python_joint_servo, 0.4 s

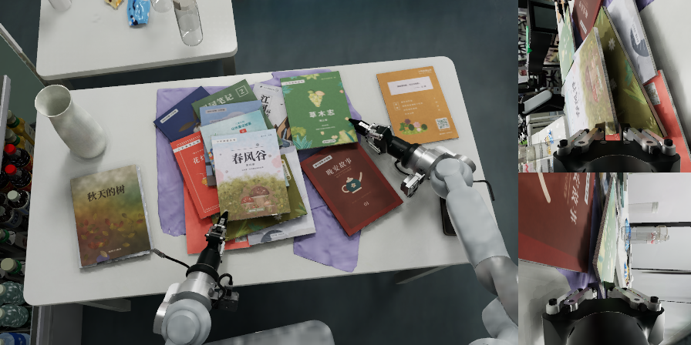R joints -27 42 -17 48 -47 38 20, 670 -357 26, 78 57 -26, 21 16 97, 9. L joints 70 -70 -3 -120 80 9 43, 472 20 58, 78 -37 -51, -46 21 -86, 18. Camera 185 -4 1133, 33 -7 -94, -20 -98 0
right.servo_j([-0.467, 0.738, -0.295, 0.832, -0.827, 0.661, 0.356])
right.gripper.move(0.009)
left.servo_j([1.218, -1.220, -0.049, -2.098, 1.403, 0.149, 0.747])
left.gripper.move(0.018)

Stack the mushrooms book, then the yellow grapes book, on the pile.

right.gripper.move(0.000)
left.servo_j([1.296, -1.193, -0.069, -2.122, 1.405, 0.144, 0.516])
left.gripper.move(0.000)
